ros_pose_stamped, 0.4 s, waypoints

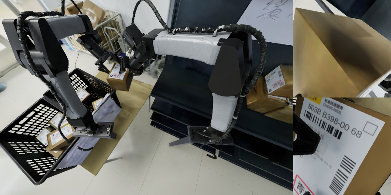R 276 139 162, 5 62 -78, 25 -77 -59, 62. L 313 209 160, -26 -62 -74, 38 -77 52, 83. Camera -84 -4 552, 48 5 -88, 5 -100 -3
right_pose: {position: {x: 0.2763, y: 0.1394, z: 0.1615}, orientation: {x: -0.938, y: -0.114, z: -0.063, w: 0.322}}
right_gripper: {position: 0.0616}
left_pose: {position: {x: 0.3126, y: 0.2091, z: 0.1605}, orientation: {x: 0.921, y: 0.140, z: -0.189, w: 0.309}}
left_gripper: {position: 0.0830}

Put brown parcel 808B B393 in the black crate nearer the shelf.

right_pose: {position: {x: 0.2640, y: 0.2705, z: 0.1495}, orientation: {x: -0.905, y: -0.068, z: -0.121, w: 0.401}}
right_gripper: {position: 0.0569}
left_pose: {position: {x: 0.2874, y: 0.2919, z: 0.1157}, orientation: {x: 0.925, y: 0.081, z: -0.204, w: 0.311}}
left_gripper: {position: 0.0868}
